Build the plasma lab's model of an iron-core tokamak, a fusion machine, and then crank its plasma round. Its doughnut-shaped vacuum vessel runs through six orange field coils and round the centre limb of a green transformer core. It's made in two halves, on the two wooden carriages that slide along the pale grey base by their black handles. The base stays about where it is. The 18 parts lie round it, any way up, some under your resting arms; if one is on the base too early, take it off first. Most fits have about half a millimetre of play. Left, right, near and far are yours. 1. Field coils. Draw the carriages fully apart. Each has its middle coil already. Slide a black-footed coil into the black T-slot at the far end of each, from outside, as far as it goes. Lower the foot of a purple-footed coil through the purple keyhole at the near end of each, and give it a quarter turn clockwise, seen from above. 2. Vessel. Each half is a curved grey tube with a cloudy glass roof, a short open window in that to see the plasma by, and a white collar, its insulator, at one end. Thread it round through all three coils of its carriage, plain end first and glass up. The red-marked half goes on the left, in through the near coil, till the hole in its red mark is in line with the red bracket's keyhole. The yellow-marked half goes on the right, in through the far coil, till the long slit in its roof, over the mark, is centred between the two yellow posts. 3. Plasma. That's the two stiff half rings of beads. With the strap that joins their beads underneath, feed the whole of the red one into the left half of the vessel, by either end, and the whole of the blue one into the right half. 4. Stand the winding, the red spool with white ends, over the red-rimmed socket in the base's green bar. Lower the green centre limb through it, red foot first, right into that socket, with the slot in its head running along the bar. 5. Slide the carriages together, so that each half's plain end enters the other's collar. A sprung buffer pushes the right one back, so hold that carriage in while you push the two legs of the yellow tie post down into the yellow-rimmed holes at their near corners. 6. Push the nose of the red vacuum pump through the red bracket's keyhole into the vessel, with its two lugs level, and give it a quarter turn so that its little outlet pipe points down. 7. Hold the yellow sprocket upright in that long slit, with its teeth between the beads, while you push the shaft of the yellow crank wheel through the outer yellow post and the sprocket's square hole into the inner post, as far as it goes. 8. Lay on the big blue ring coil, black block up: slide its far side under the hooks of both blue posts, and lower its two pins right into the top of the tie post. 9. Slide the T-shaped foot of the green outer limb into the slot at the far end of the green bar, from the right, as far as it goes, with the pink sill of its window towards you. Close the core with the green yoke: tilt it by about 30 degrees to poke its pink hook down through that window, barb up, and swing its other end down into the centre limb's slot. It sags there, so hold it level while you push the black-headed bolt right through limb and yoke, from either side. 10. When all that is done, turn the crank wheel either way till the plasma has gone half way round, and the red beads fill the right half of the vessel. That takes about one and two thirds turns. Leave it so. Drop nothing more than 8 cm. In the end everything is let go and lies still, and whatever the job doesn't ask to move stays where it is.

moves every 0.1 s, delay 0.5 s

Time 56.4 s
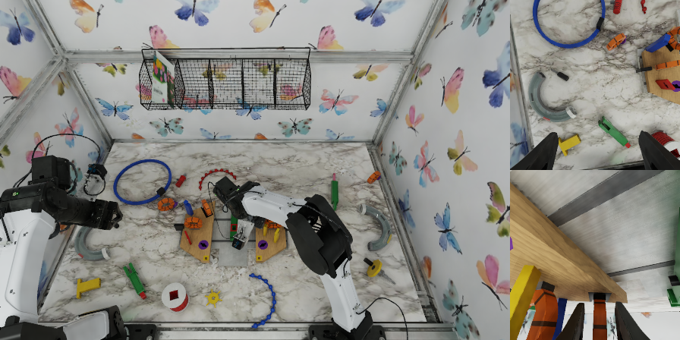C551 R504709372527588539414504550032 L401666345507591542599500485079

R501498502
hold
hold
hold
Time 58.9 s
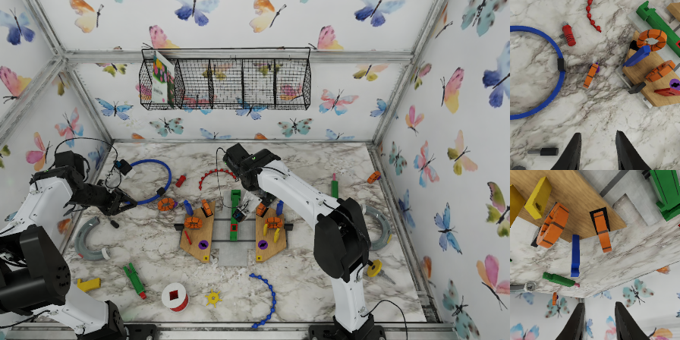C551 R514678376526589539433487573032 L407685369548580537573487433035

R518479487498515510500 L508516509512512487500
R517485488498517511500 L507517508514512487500
R518492488498518513500 L507516508516512486500
R521496489499521515500 L509519508516511485500
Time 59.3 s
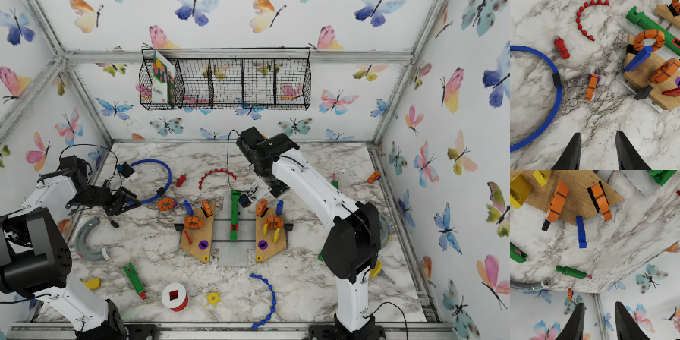C551 R522667376524590536447481582032 L408691373559572537562489423035

R524497489500523516500 L510521507514509486500
R521500488500524516500 L515514505511506489500
R517502489501524517500 L517508506508504491500
R515503491501524517500 L517504504505503492500
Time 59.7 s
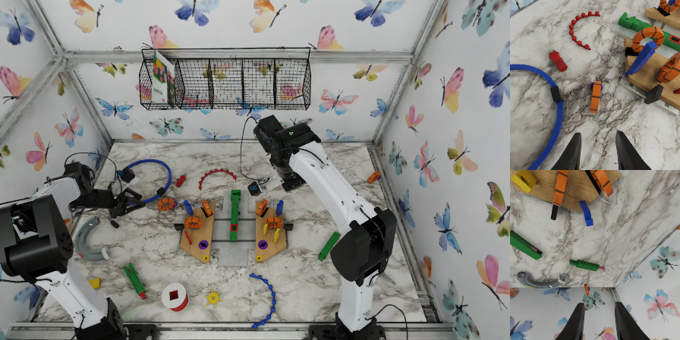C551 R529661373522592533464476590032 L409697378569562538551495414035

R515502492502524517500 L516504503502502493500
R514501493503524517500 L513504499499502493500
R514502492503524518500 L510504497497501493500
R513502492503524518500 L508504495496501492500
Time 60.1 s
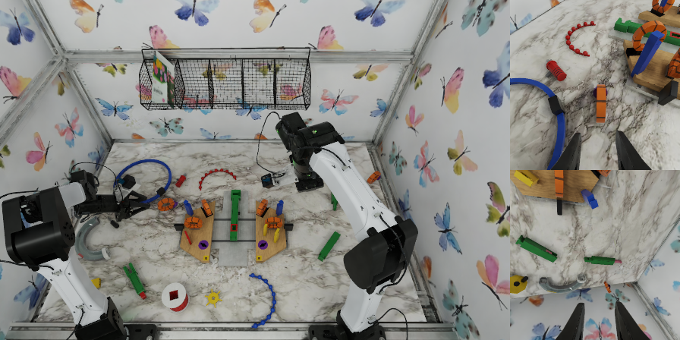C551 R540660369519594529489472596032 L410703380575553540546502411035

R512502492504524518500 L508504495496501492500
R510502493504524518500 L508504494496501492500
R509503492504524518500 L508503495496501493500
R508502493504524518500 L507502495496500494500
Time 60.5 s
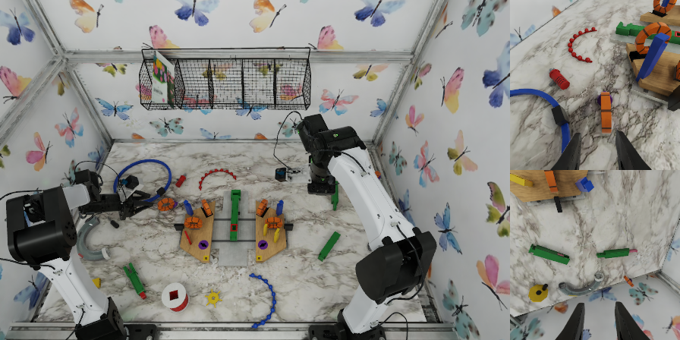C551 R548660366515595527513471595032 L412703382575551542545507411035

R508503492504523518500 L505502495497500496500
R507503493504523518500 L503501496498500497500
R507503492504523518500 L501500498
R506503493505524518500 L500500500
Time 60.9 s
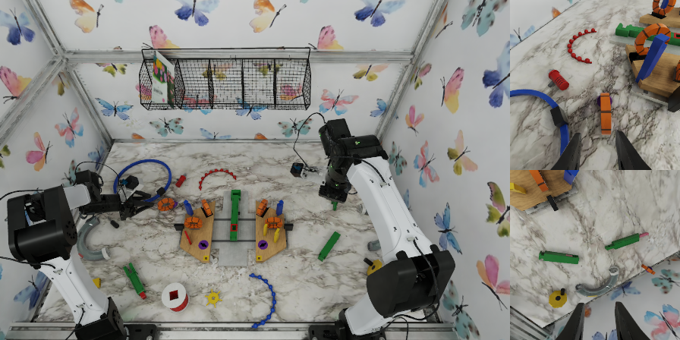C551 R556661360509596528543471585032 L413704382577549541544505411035

R505504493505524518500
R505504493505523518500
R504503494506523518500
R503503495506522517500
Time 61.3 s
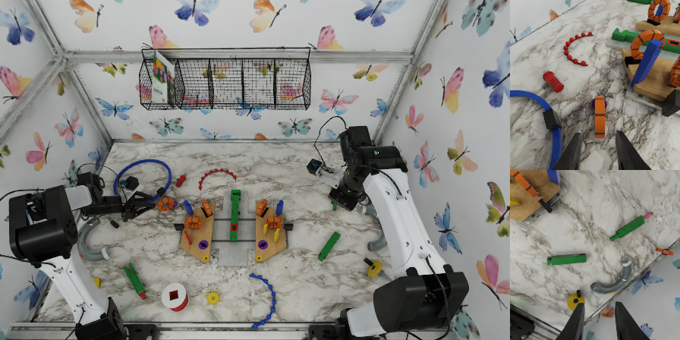C551 R561662356505596529563475573032 L414704381579547540544501410035

R501503496505520516500
R499502499505516515500
R498502501504514513500
R497502502504512512500
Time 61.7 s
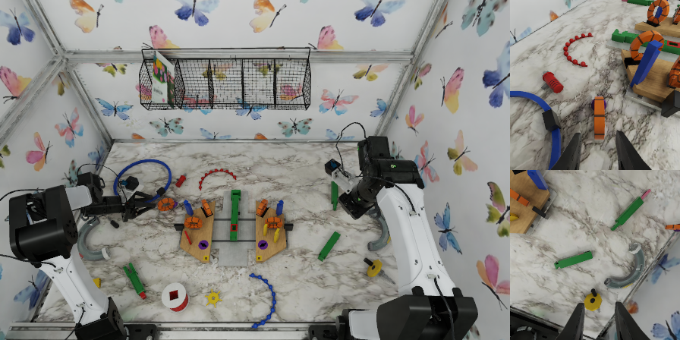C551 R567663350500595532584482551032 L414704381579546540544501410035

R497502502504511511500
R497502503504510511500
R497501503504509510500
R497500504505508510500
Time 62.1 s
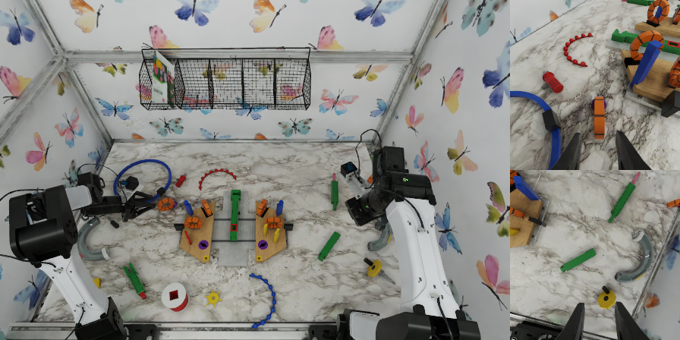C551 R569664346497594535594490534032 L414704381579546540544501410035

R496500505504505508500
R495499507504503506500
R493499508503501505500
R494499508503500505500
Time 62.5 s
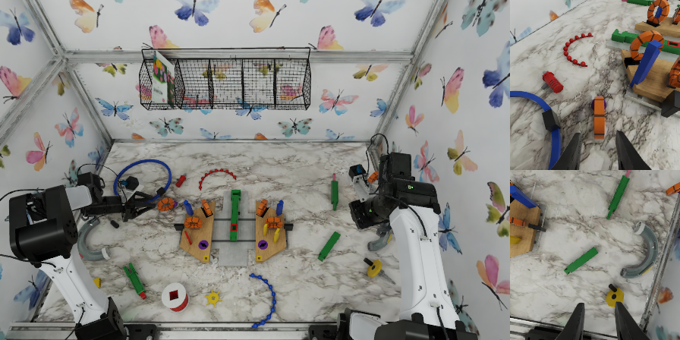C551 R571665344496593537597495523032 L414704381579546540544501410035

R494500508502500505500
R493500508502499504500
R495500507502500503500
R496501505
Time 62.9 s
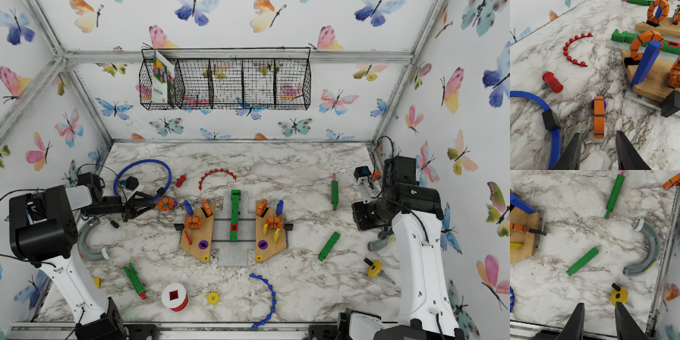C551 R571666343495592539598498518032 L414704381579546540544501410035

R498501503
R499501502
hold
hold
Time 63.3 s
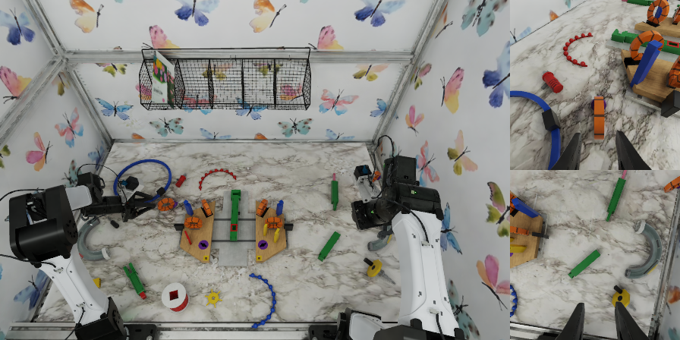C551 R570665345493591541598500518032 L414704381579546540544501410035

hold
hold
hold
L503503501
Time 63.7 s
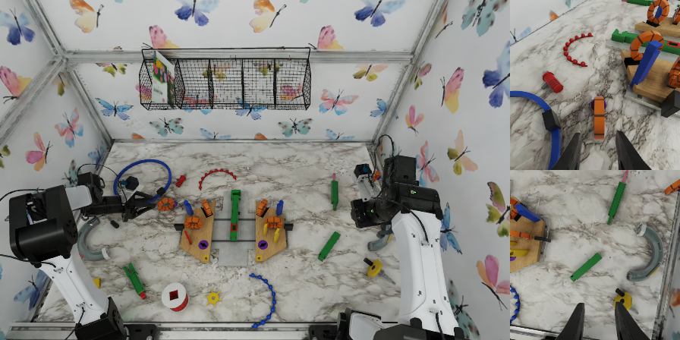C551 R570665345492591541599501517032 L414704381579546540544501410035

L507505502499500501500
L512508504
L516510504
L515512504498500500500
L510510502
L507509503
L507507502
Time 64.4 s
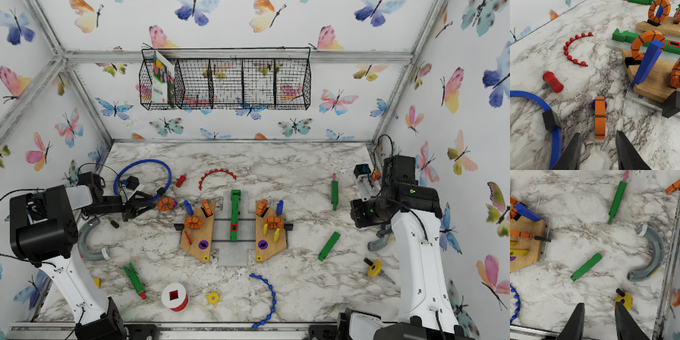C551 R570666345492591541599501517032 L415704382579547540544501410035

L509508501
L510509501
L507507500
L506506501
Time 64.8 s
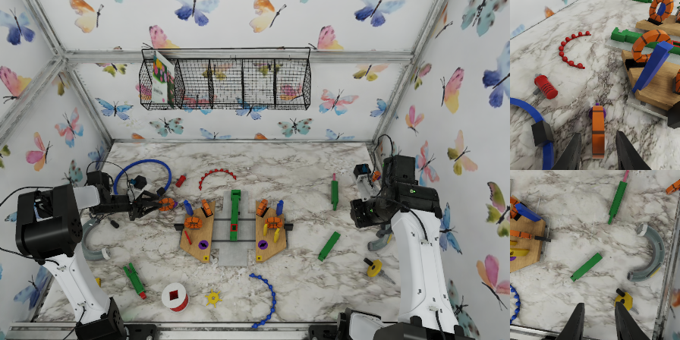C551 R570666345492591541599501517032 L419707383579548538544500410035

L506506501
L506506500
L505506498
L503505497
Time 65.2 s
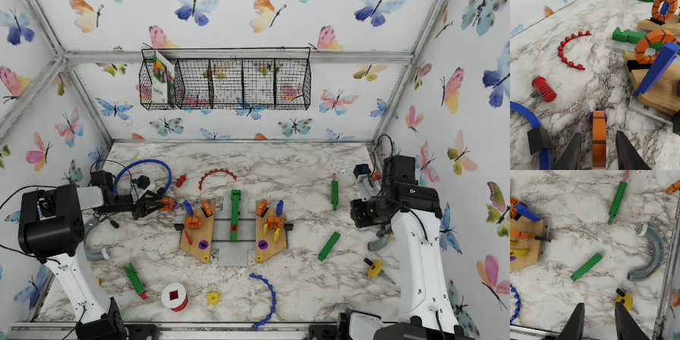C551 R570666345492591541599501517032 L421708384579548538544499410035

L502504497
L502504497
L502504497
L502503498
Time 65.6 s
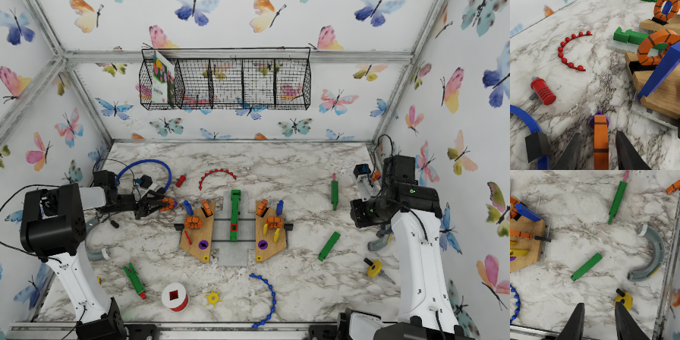C551 R570666346492591541599501517032 L422709385579548539544499410035

hold
hold
hold
hold
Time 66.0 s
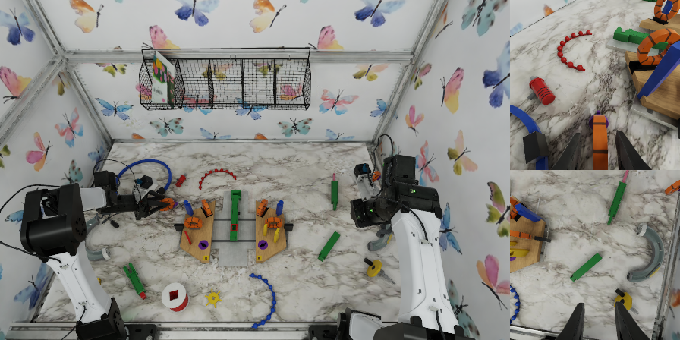C551 R570665346492591541599501517032 L422709385579548539544499410035

L500500499500500500466
L500500499500500500466
L500500500500500500486
L500500500500500500489
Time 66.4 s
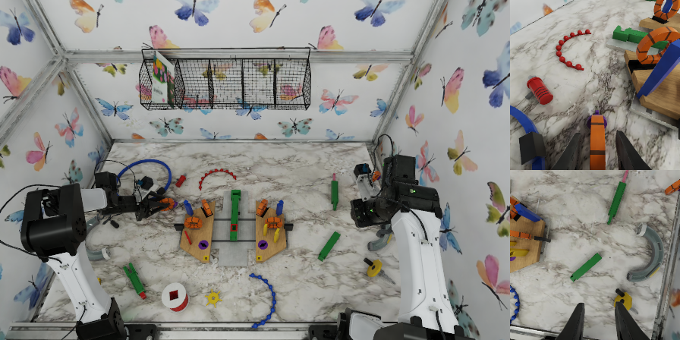C551 R570665346492591541599501517032 L423710385579548539544499410035

L500500500500500500489
L500500500500500500489
hold
hold
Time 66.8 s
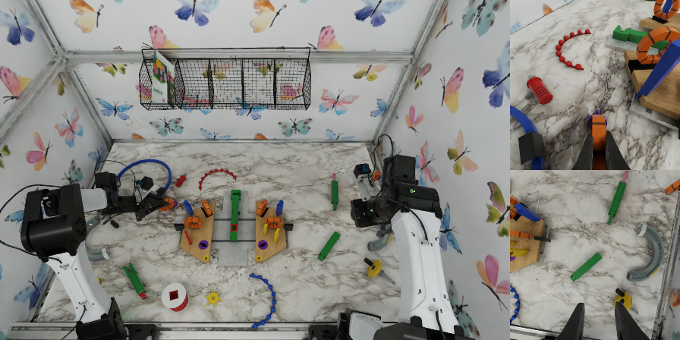C551 R570665345492591541599501517032 L423710385579548539544499410012

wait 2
R496499503500497501500 L500498500
R491498506501494501500 L500496500
R479496514501488501500 L500491500
R468495519502483502500 L500485500
R461497523503479503500 L503477501497499500490
R458501522504478503500 L505468503496499500490
R466502518504482503500 L505466505497499500490
R465505516505483504500 L509459508495497500490
R463509516506483504500 L513458507491495500490
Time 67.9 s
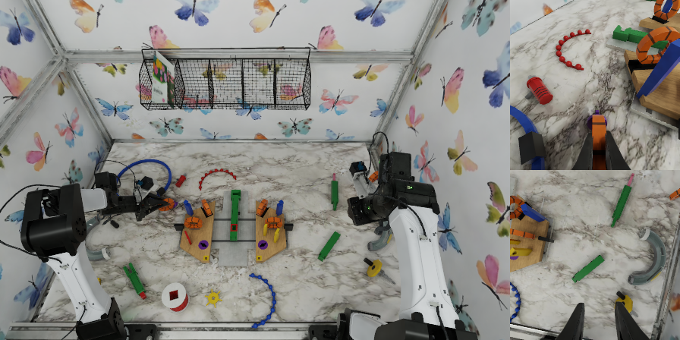C551 R565664349489591540597501526032 L423710385579548539544499410012

R463511515505483504500 L515459506489495500490
R461518511504482504500 L518456505488494500490
R460522508503482504500 L518455504485492500490
R461521506503482504500 L517457502485491500490
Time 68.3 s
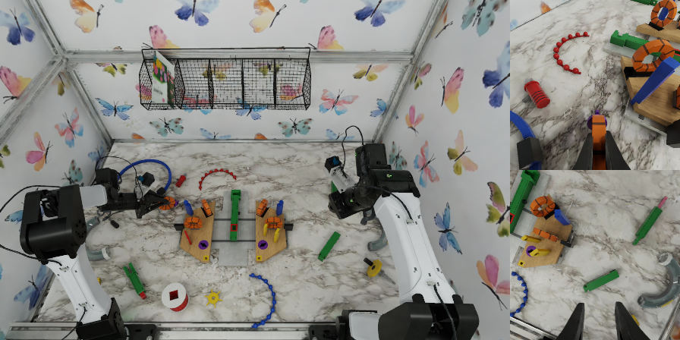C551 R554666354480591537590502544032 L425705385579550536545493411012

R459521504503482504500 L519454499485490500490
R458521503504481504500 L519453496484489500490
R459521500503482505500 L518454495485489501490
R459521498503482505500 L518452493486489501490
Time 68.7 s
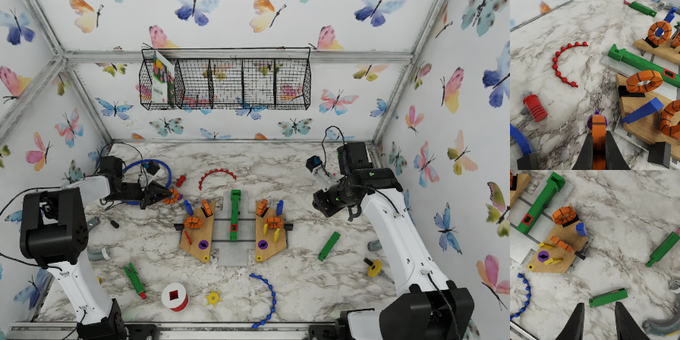C551 R543670357472589536580502559032 L431696386577555532549482415012

R458522496503482505500 L518451490485488501490
R459521494503482505500 L517453488486488501490
R459523491503482505500 L517451485487487501490
R461524489503482505500 L516450481487486501490
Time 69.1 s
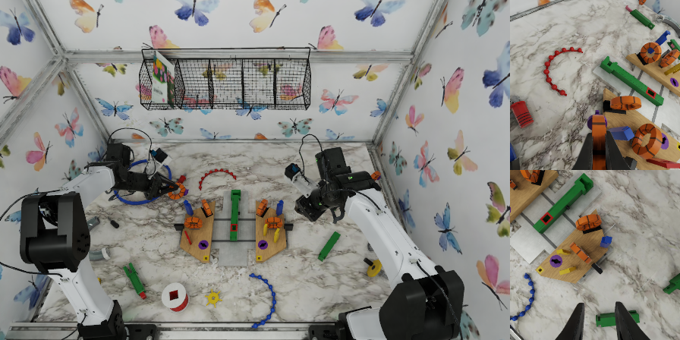C551 R531676357464588531568502573032 L438686385574560528555469422012

R462524488503483505500 L515451480487486501490
R464527487502483505500 L514449478488485501490
R465530487502484506500 L513451476488485501490
R466532485502484506500 L512452473488484501490
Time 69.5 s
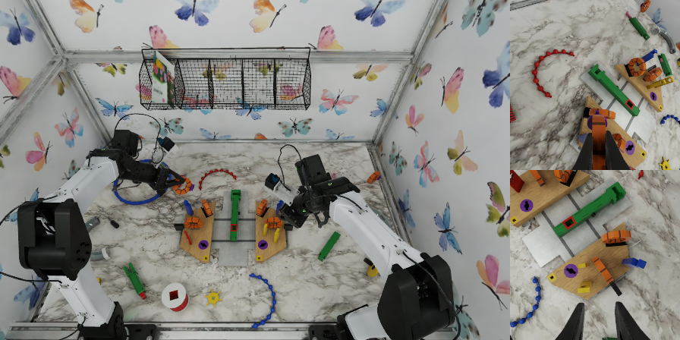C551 R520681355458587527556502583032 L444677383572565526561460432012

R468533483502485506500 L510452470489484501490
R470530483503485506500 L508452468489483501490
R473528484503486506500 L506455468490483500490
R478523485503488506500 L504462469488481501490
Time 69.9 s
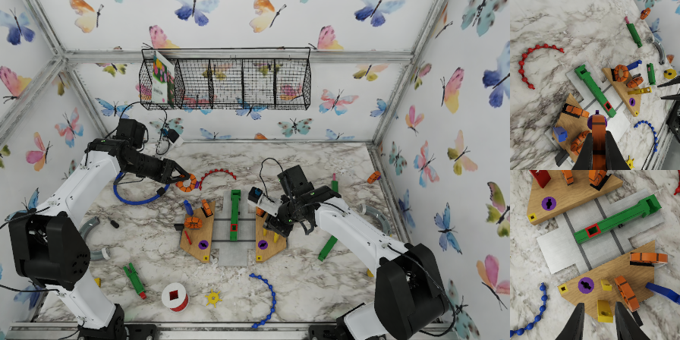C551 R509688351452585520541501591032 L451666378568570524569452446012

R481520486502490505500 L503471469486480501490
R487512491501493505500 L501488478484479503490
R492507495501495504500 L499503485483478504490
R496505496500497503500 L497514492484478505490
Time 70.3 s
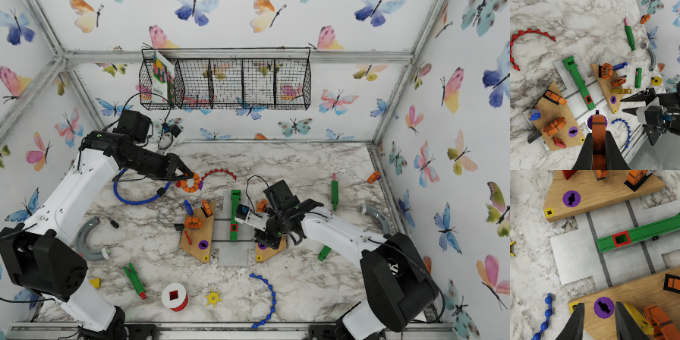C551 R500700345447584513526501597032 L457653368563574523576446464012

R498505495499497503500 L497520496484478506490
R499506494498498502500 L497526497484478506490
R500506494498498502500 L497528499484477507490
R500505495 L497531499484477508490
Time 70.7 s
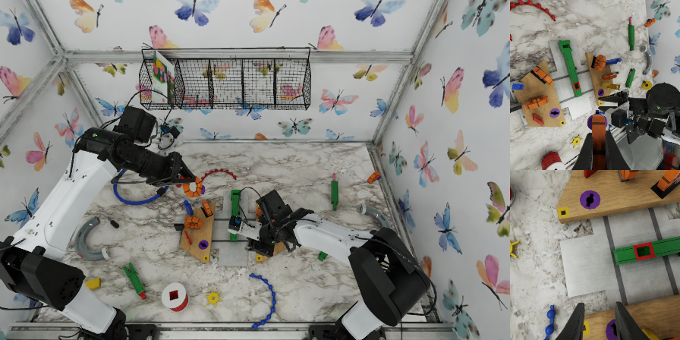C551 R495704343445583511519500598032 L459650360558579520582444486012

R500503497 L498530501486477508490
L497530500487477509490
L496528500488476509490
L496528499489476510490
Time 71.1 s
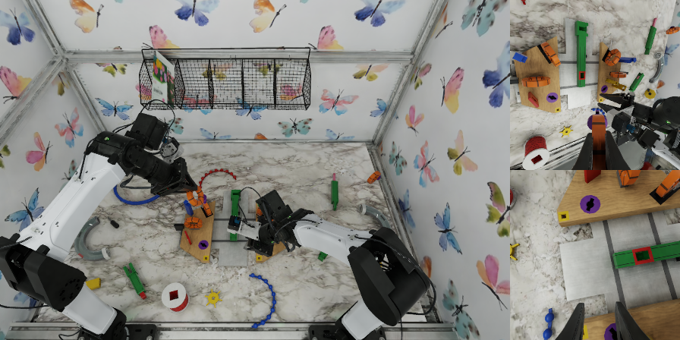C551 R495704343443582511518500598032 L460658357549586515585449512012

L495529498490476511490
L494529497491475512490
L493529496492475512490
L492528496493475513490
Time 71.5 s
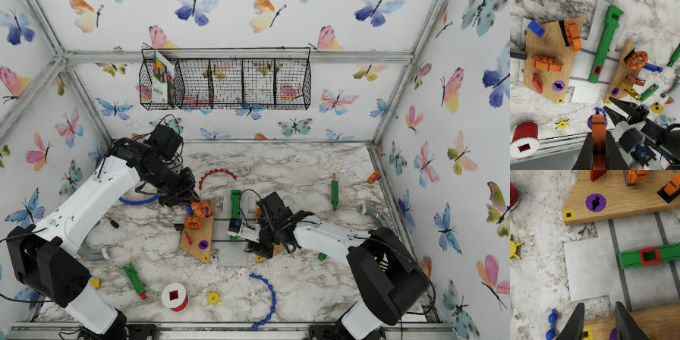C551 R495705342442581509517501599032 L460669355539592508584461537012

L491528495493474513490
L490528495494474514490
L489527493495474515490
L490518496498481512490
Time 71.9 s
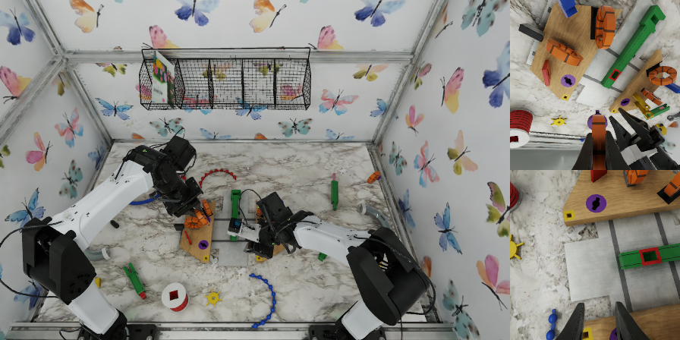C551 R495705342442581509517501599032 L460677353529596504579474556012

L490514497499483511490
L489513498500484510490
L490510499500488509490
L491511499500491508490
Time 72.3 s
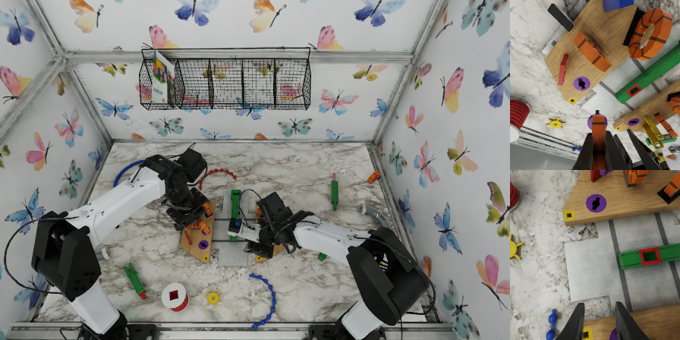C551 R495705342442581509517501599032 L459688349515599499564491576012

L492510500501493506490
L493508500501495505490
L494507500501497504490
L495506502501498503490
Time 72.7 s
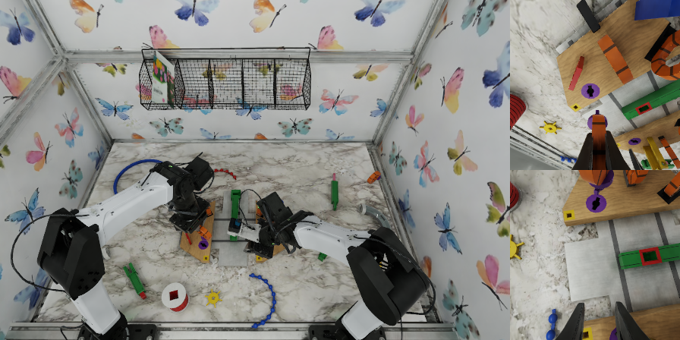C551 R495705342442581509517501599032 L458693347508600498553497584012

L494508501501499503490
L494508501501499504490
L494507502501499504490
L495507502501499503490
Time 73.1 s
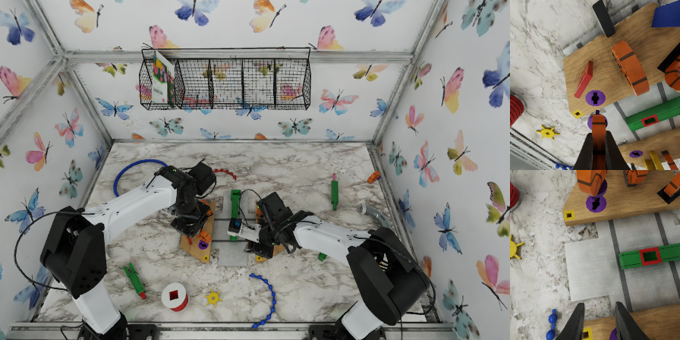C551 R495705342442581509517501599032 L458696347505600498550499587012

L495504501501499503490
L495502501501499503490
L495500501501499503490
L495500501501499503490
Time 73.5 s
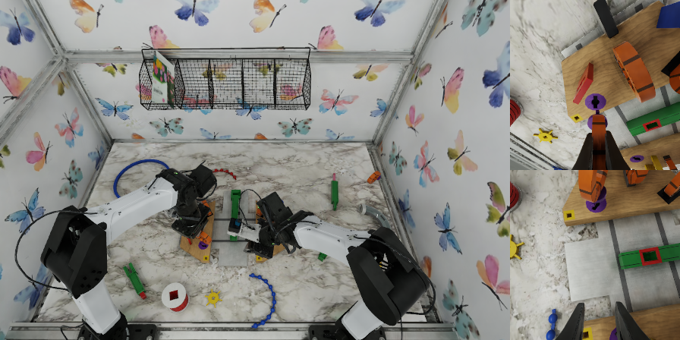C551 R495705342442581509517501599032 L458699347505600498549499587012

L494500500500499503490
L494500500500500504490
L494500499500500503490
L495499499
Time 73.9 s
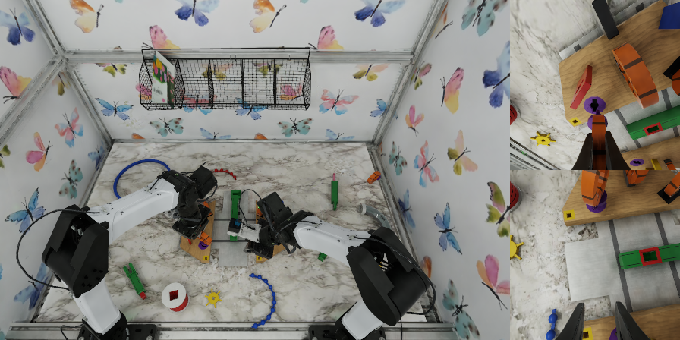C551 R495705342442581509517501599032 L458700347505600499549498587012

L497499498
L498499498
L499499499
hold
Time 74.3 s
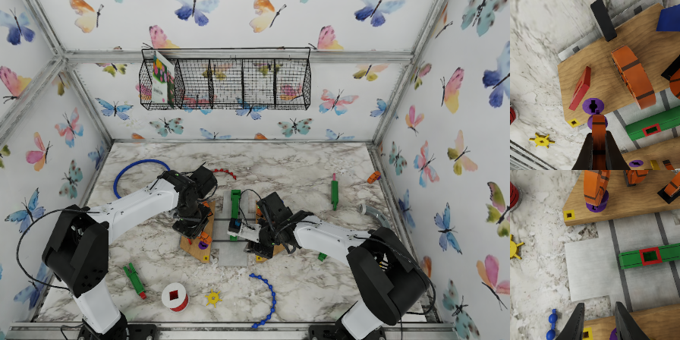C551 R495705342442581509517501599032 L457700348504600500548498587012

hold
hold
hold
L499500501501500501490
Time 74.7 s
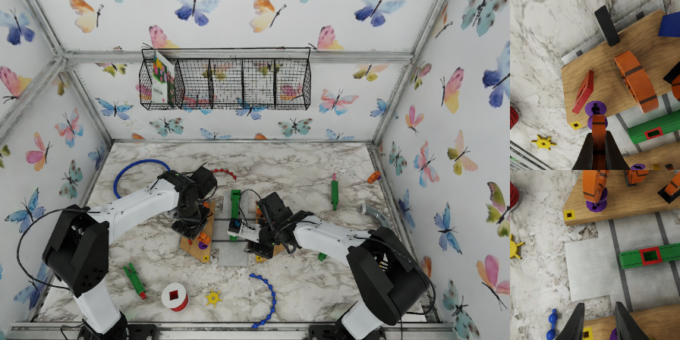C551 R495705342442581509517501599032 L457700348502600499548499587012

L498502501501499502490
L498503501
L499505500
L500506500
L500507500
L501506501
L501505501
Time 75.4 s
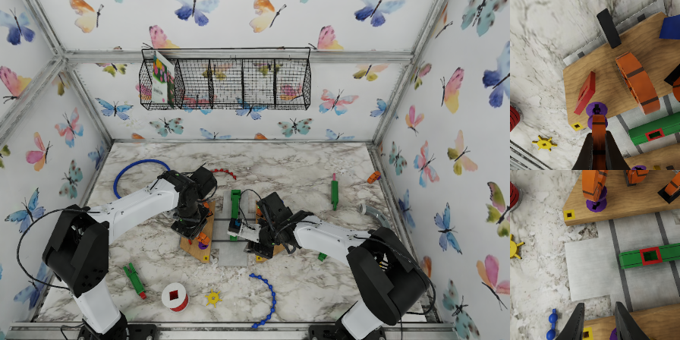C551 R495705342442581509517501599032 L456700348501600500548500588012

L501505501
L501504501
L501503501
L502502502
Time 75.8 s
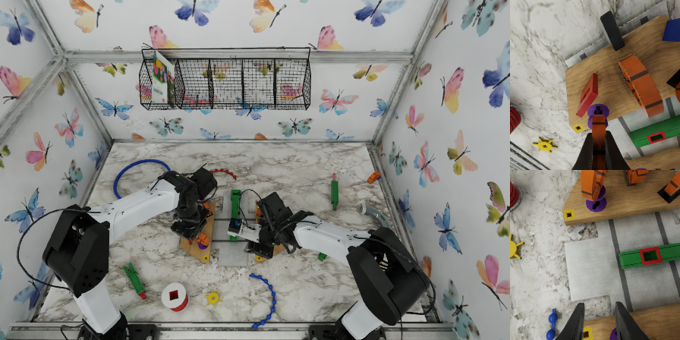C551 R495705342442581509517501599032 L456701347500600499548501588012

hold
hold
hold
hold
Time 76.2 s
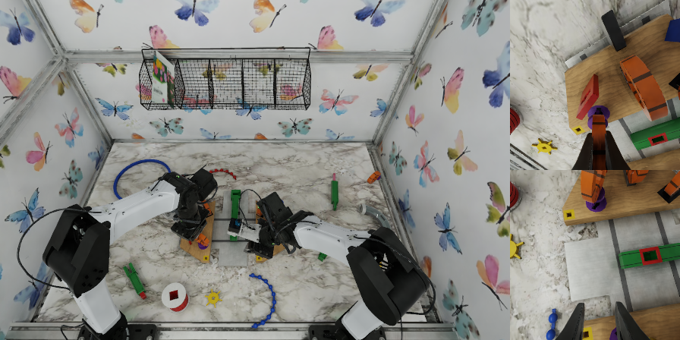C551 R495705342442581509517501599032 L456702347500600499548500588012

hold
L499500499
L499501499
L499502499
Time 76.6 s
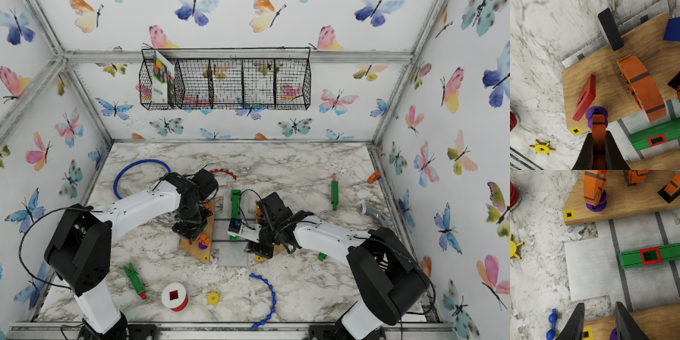C551 R495705342442581509517501599032 L456702348500600500548500588012

L500502499
L500502500
L500502500
hold
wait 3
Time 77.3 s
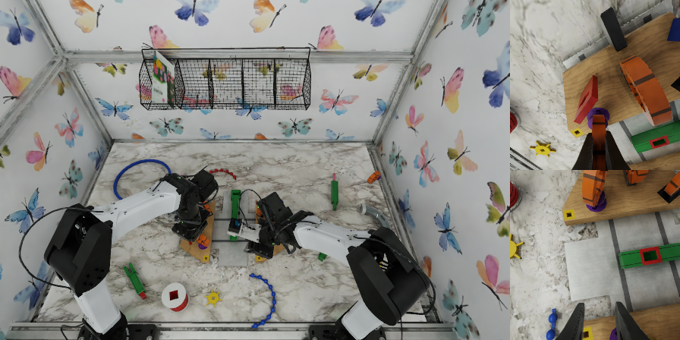C551 R495705342442581509517501599032 L456703347500600500548500588012

L500503500
L500506500
L500507500
L500505500
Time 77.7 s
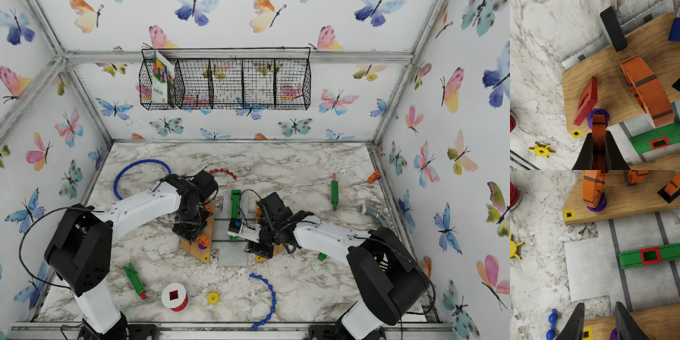C551 R495705342442581509517501599032 L456703347500600500548500588012

L500503500
hold
hold
hold
L500500501500505500490
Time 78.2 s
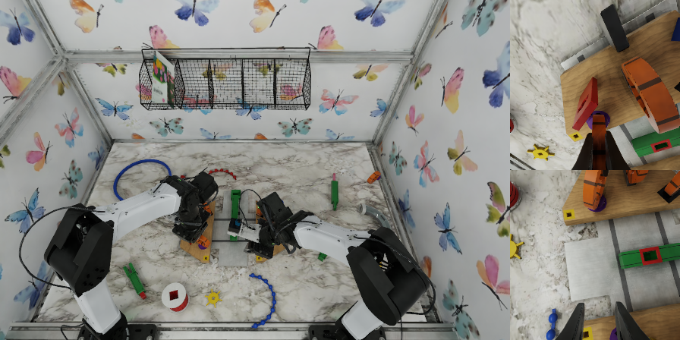C551 R495705342442581509517501599032 L456705347501600500548500588012

L501500501500509500490
L501500502500516500490
L502500503500522500490
L502500503500526501490
L503500503500528501490
L503500503500529501490
L503500503499529501490
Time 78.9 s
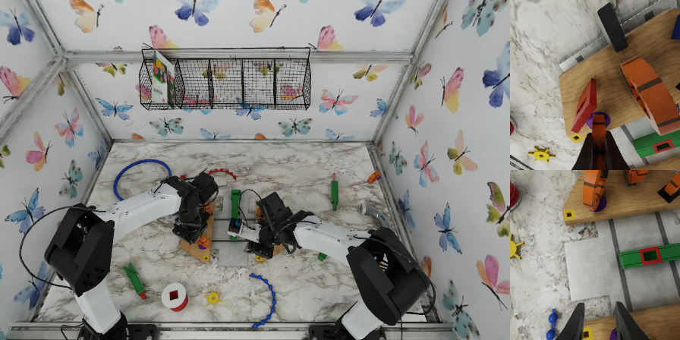C551 R495705342442581509517501599032 L456705347501600500551500586012

L503500503499529501490
L503500503499530501490
L503500502500530500490
L503500502500530500490
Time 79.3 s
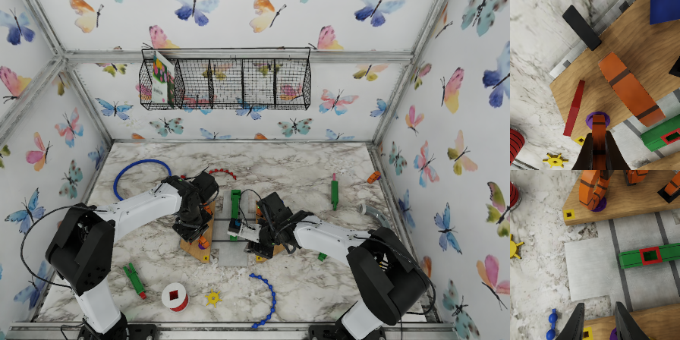C551 R495705342442581509517501599032 L456705348501600501568499573012

L504500502500530500490
L504500502499530501490
L504500502499530501490
L504500501499530501490
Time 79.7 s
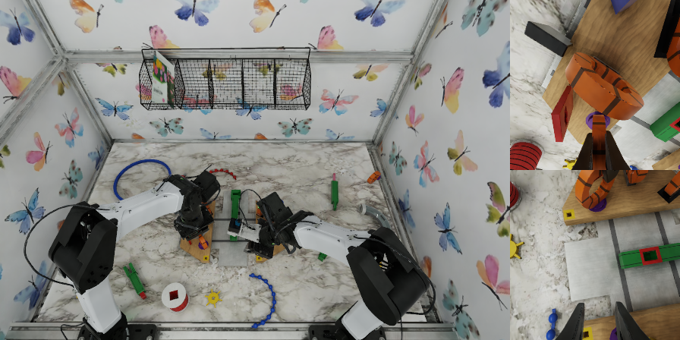C551 R495705342442581509517501599032 L457705349500600501586499550012

L504501501499530500490
L504500501499530500490
L504500500499529500490
L504500500500529500490
